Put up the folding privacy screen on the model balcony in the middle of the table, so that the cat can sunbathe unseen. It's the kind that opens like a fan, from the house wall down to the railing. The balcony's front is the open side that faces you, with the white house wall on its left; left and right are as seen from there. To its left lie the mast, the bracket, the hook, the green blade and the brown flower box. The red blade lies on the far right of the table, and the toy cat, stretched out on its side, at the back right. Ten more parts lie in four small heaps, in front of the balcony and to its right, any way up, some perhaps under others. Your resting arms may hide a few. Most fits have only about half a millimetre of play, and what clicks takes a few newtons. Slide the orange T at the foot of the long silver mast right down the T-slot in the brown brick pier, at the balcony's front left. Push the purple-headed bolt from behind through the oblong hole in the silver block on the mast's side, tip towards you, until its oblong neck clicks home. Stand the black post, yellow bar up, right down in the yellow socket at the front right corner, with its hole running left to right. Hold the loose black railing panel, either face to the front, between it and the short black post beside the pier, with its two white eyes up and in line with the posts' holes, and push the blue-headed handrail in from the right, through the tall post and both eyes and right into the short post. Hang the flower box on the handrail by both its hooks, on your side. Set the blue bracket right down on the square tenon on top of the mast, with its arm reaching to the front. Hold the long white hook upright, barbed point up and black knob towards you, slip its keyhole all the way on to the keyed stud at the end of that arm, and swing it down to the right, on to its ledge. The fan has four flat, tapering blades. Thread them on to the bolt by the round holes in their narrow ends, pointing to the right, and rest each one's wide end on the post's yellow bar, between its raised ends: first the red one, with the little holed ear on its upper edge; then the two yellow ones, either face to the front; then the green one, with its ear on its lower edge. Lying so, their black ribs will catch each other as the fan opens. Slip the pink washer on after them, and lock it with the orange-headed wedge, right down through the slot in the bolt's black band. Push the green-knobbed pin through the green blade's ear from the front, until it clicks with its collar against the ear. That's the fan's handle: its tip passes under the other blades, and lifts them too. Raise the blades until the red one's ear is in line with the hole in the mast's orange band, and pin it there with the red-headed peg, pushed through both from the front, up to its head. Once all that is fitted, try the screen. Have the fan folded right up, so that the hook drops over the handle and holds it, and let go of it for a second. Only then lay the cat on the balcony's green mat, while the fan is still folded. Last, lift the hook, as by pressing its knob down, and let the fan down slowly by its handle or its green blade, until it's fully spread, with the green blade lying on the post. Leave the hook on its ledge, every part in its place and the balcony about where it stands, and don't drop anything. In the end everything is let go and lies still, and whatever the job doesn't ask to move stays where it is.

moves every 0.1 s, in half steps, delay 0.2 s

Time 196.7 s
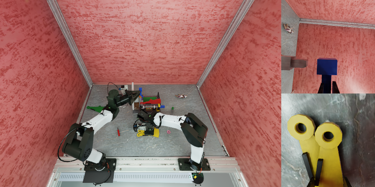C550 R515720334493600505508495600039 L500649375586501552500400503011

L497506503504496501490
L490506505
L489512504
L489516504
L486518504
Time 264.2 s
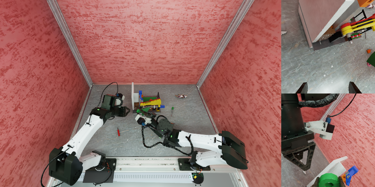C550 R496652341431497572555433550026 L474675353547574548588464469054

R498500538535536472490 L414508422465500549500
R500502537533536471490 L414502428464504551500
R504506535532536469490 L415496434462506549500
R506510532530536468490 L423490454463506545500
R508514531529536467490 L428490469463504539500
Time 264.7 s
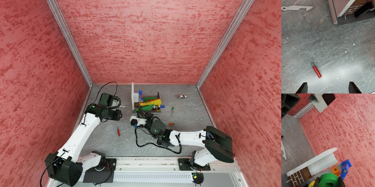C550 R495660349445498584544414527026 L461674343523590536596486475054

R509516526527536466490 L450496478471504528500
R510520525525536466490 L469502478479504518500
R513522522522536463490 L483506474484506510500
R514524520519536463490 L489504482489504506500
R517528517517536462490 L492502488490504505500
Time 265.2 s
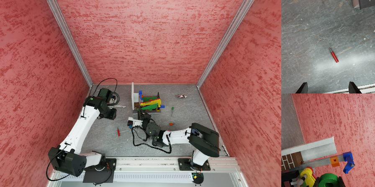C550 R497669354462498592523403507026 L451672341507597524597500476054

R518532516516534461490 L495502490492502503500
R521538513514534459490 L495500493493502502500
R522540511511534460490 L498502496
R516540506509530463490
R511538502506524468490
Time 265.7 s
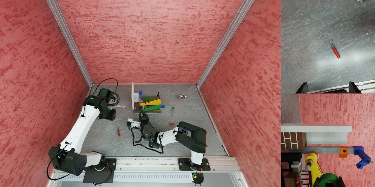C550 R501678357479498598495400497026 L450672339505598521597501474054

R507532501504518474490
R505520510504514483490
R501510517504510490490
R500504521504508495490
R500502521503506497490
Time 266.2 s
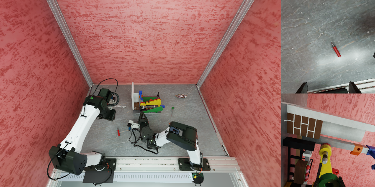C550 R503686358490499600476403496026 L450672338504598520597501474054

R502506525501508498490
R502508525501506498490
R500510524500506497490
R500512518501504496490
R498510514
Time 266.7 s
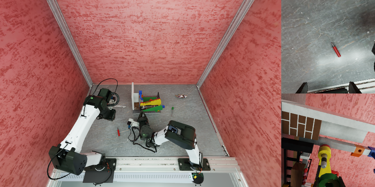C550 R503685361493498600475403496026 L450672338504598520597501474054

R496510510
R496508507
R496506507
R496506507
R498504506
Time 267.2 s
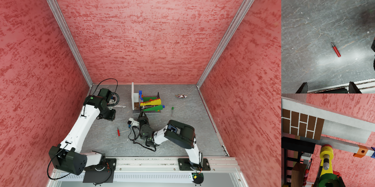C550 R504686362494498600474404496026 L450672339504598520597501474054

R499500504
R500498503
hold
hold
hold
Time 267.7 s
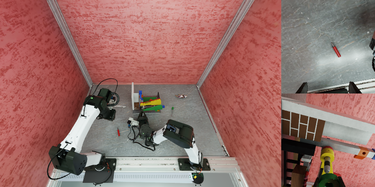C550 R503686363495497600474404496026 L450672339504598520597501474054

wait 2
R500498500500500503490
R500492500502500504490
R499496504
R498500509
R497504513500500500490
R498508514
R498504509
R496504505
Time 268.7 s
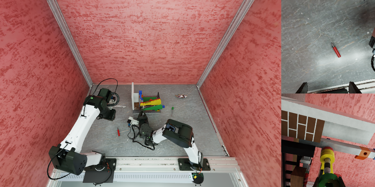C550 R503687365496496600475403496026 L450672339505598520597501474054

R494502500
R496502499
R497502500
R496502499
R497502500
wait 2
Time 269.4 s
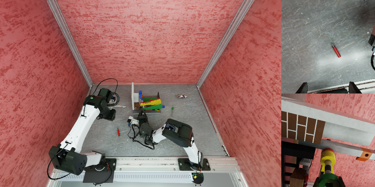C550 R503687366496496600475403495026 L450672339505598520597501474054

hold
R500502503
hold
hold
R500500503
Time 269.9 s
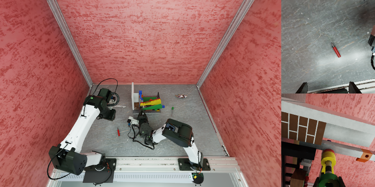C550 R503687366495497600474404496026 L450672339505598520597501474054

R500500503
R499500504
hold
hold
R499502504
R499502507
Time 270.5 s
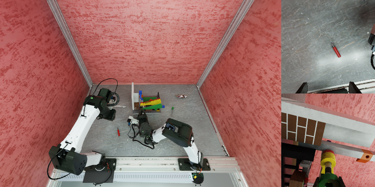C550 R503687367495497600474403496026 L450672339505598520597501474054

R499500513
R500500516
R497500513
R497500513
R498500514
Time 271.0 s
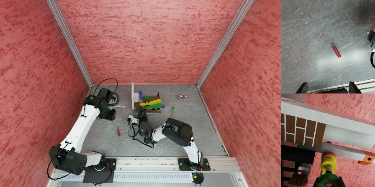C550 R503687369495497600474403496026 L450672339505598520597501474054

R499500513
R498500514
R498500514
R498500514
R498498514
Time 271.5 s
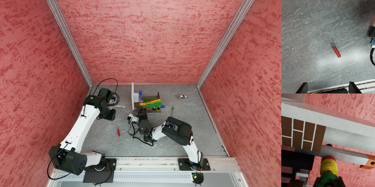C550 R503687372495497600474403496026 L450672339505598520597501474054

R500498516
R499498513
R501500508
R499500504
R500500503
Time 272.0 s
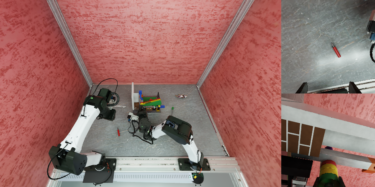C550 R503687374495497600474403496026 L450672339505598520597501474054

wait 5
R500500500
hold
hold
hold
R502498501499500507490
R503498500499502513490
R500498497500500516490
R498496496498500514490
R498496496499500510514
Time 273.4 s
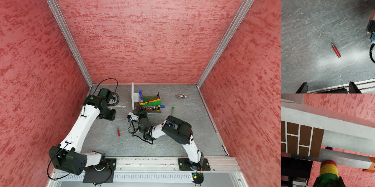C550 R502687374495497600477403496026 L450672339505598520597501474054

R498496496500500506511
R498496496500500503509
R500498494
R499500492
R498500493
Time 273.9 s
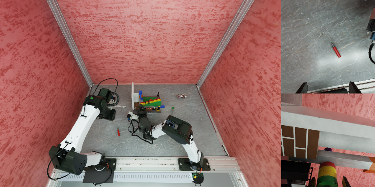C550 R502687375495497600482402496037 L450672339505598520597501474054

R502498494499502502500
R507496495502504501500
R508500478500504500500
R511506460498506499500
R503514433494500492500
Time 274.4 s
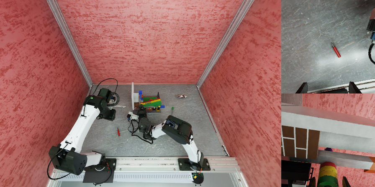C550 R502687375495497600482402496037 L450672339505598520597501474054

R493516414488494487500
R495506432491494489500
R497480460488494489500
R502462483485494490500
R511454491479494487500
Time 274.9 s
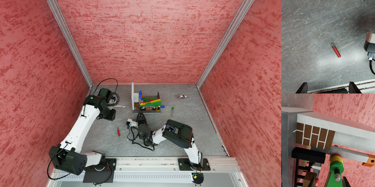C550 R500691362490504599475403501037 L450672339505598520597501474054

R514458491476492485500
R520474489472490481500
R525484487469490478500
R537494485464490477500
R544498483463490478500
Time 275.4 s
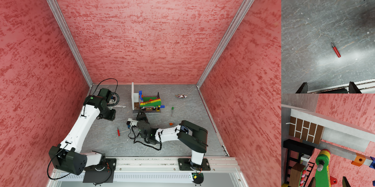C550 R501683361487516598469406511037 L450672339505598520597501474054

R556514488456492480500
R563528494453494481500
R571548498449496482500
R574562498448498484500
R553548494460498489500
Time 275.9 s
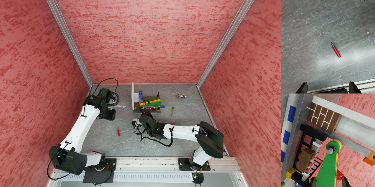C550 R512684361487542590458416534037 L450672339505598520597501474054

R552544487460500491504
R554540484459502496500
R543524487467502498500
R553522482466506499500
R556524475460506500500
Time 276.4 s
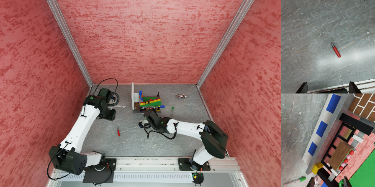C550 R524696361494566575454432556040 L450672339505598520597501474054

R567528466453510502500
R575528462451514502500
R572526448448514502500
R567524439448514502500
R565518432448516505505
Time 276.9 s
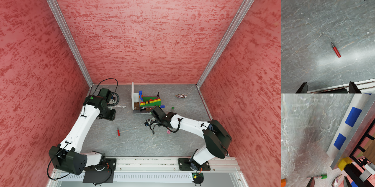C550 R535702358499582558459447574040 L450672339505598520597501474054

R563514428448518505505
R560508425449520506500
R553502424451520508500
R538498435462514507500
R531492440466512505500
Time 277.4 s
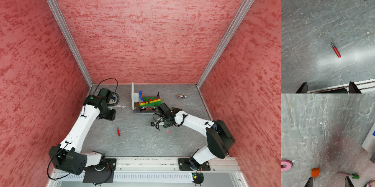C550 R547707349503595531472471592044 L450672339505598520597501474054

R526490443469512505500
R525488447472512505500
R524488452475510505500
R519488460480506504500
R516486466483506504500
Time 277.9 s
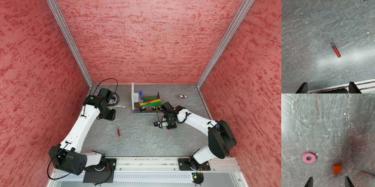C550 R553708342502599513483487598044 L450672339505598520597501474054

R513484469486506504500
R516482469486508504500
R516482469486508504500
R518482468485508505500
R514484472486504504500
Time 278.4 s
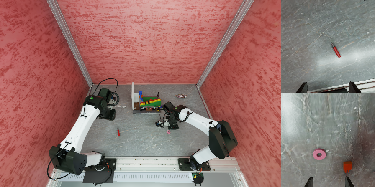C550 R555708339501600506488495599044 L450672339505598520597501474054

R510486474490502502500
R506486478493500502500
R504488480493498502500
R504488480494498500500
R503488481
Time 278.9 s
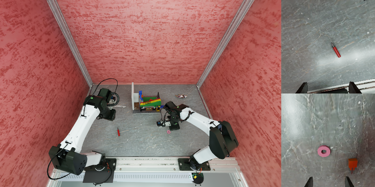C550 R557707337500600502492498600044 L450672339505598520597501474054

R503488484
R501492490
R500496494
R500500497
hold
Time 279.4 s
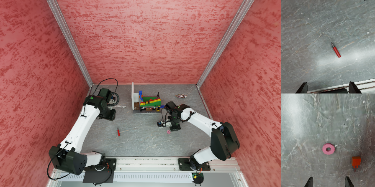C550 R557705335500600500492500600044 L450672339505598520597501474054

hold
hold
R486520509502496515500
R476538516505492531500
R483560514503496537500
R495566509503502537500
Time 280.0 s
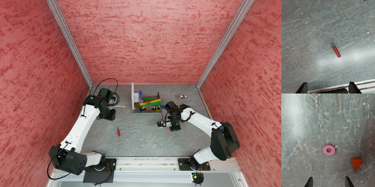C550 R557706335497600499491500600044 L450672339505598520597501474054

R494548510505502528500
R489540506504500520500
R488532505502496513500
R493536496499498507500
R499538492
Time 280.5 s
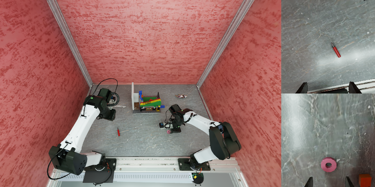C550 R557716336481598499494500600044 L450672339505598520597501474054

R501532493
R501526493
R501520496
R502520494
R501518496
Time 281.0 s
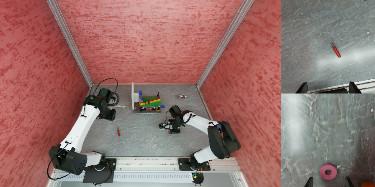C550 R556718336479598500493498600044 L450672339505598520597501474054

R500518497497500503500
R500520497
R500522494497500500500
R499526492
R499526492
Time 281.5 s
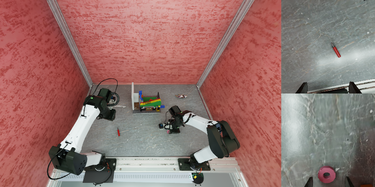C550 R556719336478598500493499600044 L450672339505598520597501474054

R501524490
R501520493496500499500
R501516493
R501514493
R500512494
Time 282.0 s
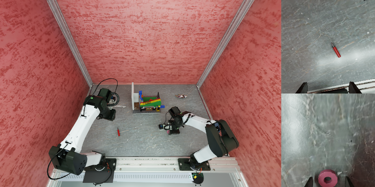C550 R556722335478598499493499600044 L450672339505598520597501474054

R500510494
R500510494497500500489
R501510493497500500489
R501506496497500500494
R500504497
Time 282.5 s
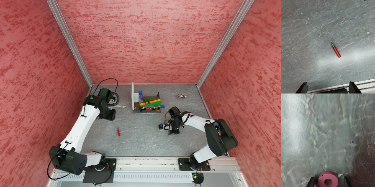C550 R556723335478598498493500600037 L450672339505598520597501474054

hold
hold
R500502497500500500466
R500502497500500500466
R501502498498500499476
R501502498498500499476
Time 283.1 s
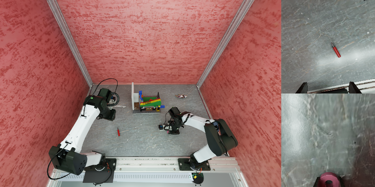C550 R556723335478598498493501600025 L450672339505598520597501474054

R501502498498500499476
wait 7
R509476502501502496490
R513452506504504490490
R500426518519502493490
R484404534539500494490
R472436510546492495490
R471476485546486493490
R471504491548484491490
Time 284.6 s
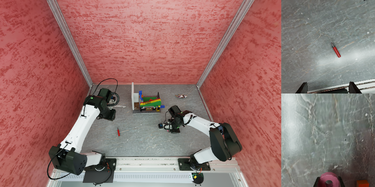C550 R553713336479597508490489599025 L450672339505598520597501474054

R466504518551482494490
R451486569559488499490
R441476595564490503490
R435470605564492506490
R435468602563492507490
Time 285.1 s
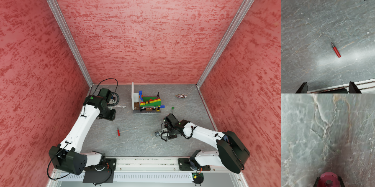C550 R547717333481595525475471592025 L450672339505598520597501474054

R452464580550496506490
R447454579552496511490
R442450579555496510490
R432446581559496512490
R428440580562498514490
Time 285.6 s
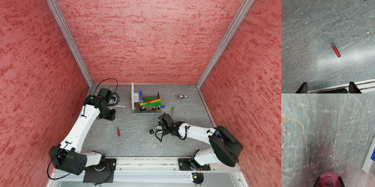C550 R536716345475585547471447580025 L450672339505598520597501474054

R427428577565502517490
R429418576568504519490
R432410568568506519490
R438404562568508522490
R443396551568512525490
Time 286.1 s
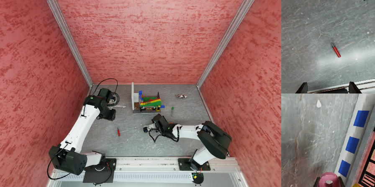C550 R523712355468567568470425559025 L450672339505598520597501474054

R446392543567514529490
R455390533565518532490
R464386527563522534490
R474384515561524540490
R482384505558526543490
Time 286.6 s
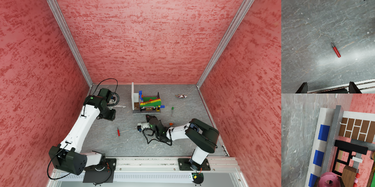C550 R512703361464539584477408533025 L450672339505598520597501474054

R488400492551524542490
R493416486542522537490
R499430486533518532490
R507438504525518527490
R512444516519516524490
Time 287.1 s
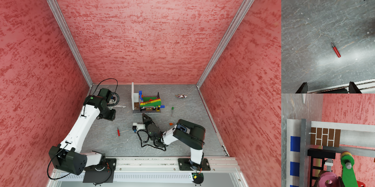C550 R505695359465512593491401509025 L450672339505598520597501474054

R512450523514516520490
R508452528513514519490
R506454529513514519490
R509458532512514516490
R509460526511512515490
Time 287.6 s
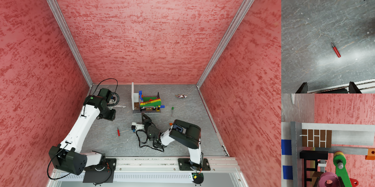C550 R504692360467504594496400503025 L450672339505598520597501474054

R509460521511510515490
R508460515510508516490
R508460512508508515490
R506462511508508515490
R506462511508508515490
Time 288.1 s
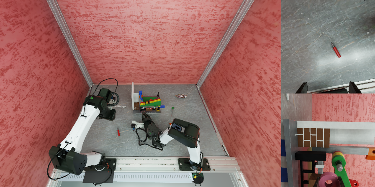C550 R504692362469503595496400502025 L450672339505598520597501474054

R508466509507508514490
R508474507505506510490
R507486504503504505490
R504490501
R502492501
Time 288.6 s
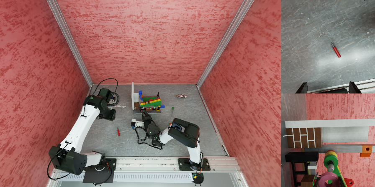C550 R505688363471498596502400499025 L450672339505598520597501474054

R500496500
R498496499
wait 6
R495498496501502498490
R490500494500502497490
R487502491501504496490
R487506497
